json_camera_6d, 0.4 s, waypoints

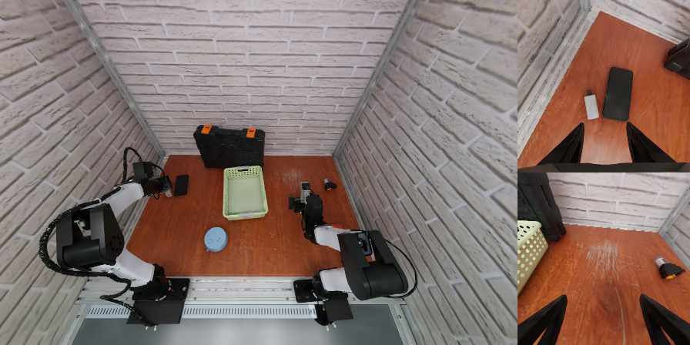R 207 112 814, -2 -45 89, 100 -8 -2, 91. L -474 66 834, -14 5 99, 92 -36 15, 55. Camera 800, 1 -63 -78
{"right": {"position": [0.207, 0.112, 0.814], "rotation": [-0.078, -0.887, -0.455, 0.997, -0.079, -0.016], "gripper": 0.091}, "left": {"position": [-0.474, 0.066, 0.834], "rotation": [-0.367, -0.930, -0.007, 0.920, -0.364, 0.149], "gripper": 0.055}}

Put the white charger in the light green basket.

{"right": {"position": [0.207, 0.112, 0.814], "rotation": [-0.078, -0.887, -0.455, 0.997, -0.079, -0.016], "gripper": 0.091}, "left": {"position": [-0.498, 0.068, 0.842], "rotation": [-0.537, -0.782, 0.316, 0.844, -0.495, 0.208], "gripper": 0.054}}
